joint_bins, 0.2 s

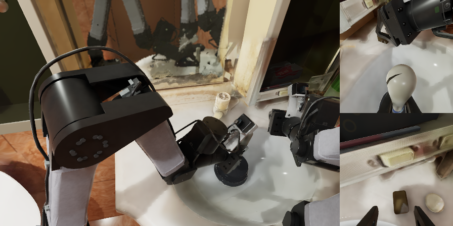R joints -17 84 17 37 -8 -6, 345 -303 59, 86 -10 -50, -12 -99 1, 50. L joints -58 112 38 52 4 1, 240 -168 48, 43 -81 -40, -88 -47 0, 17. Camera -84 22 543, 67 2 -74, 2 -100 0

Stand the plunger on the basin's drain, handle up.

129 127 129 126 129 128 142 128 128 129 129 129 129 0
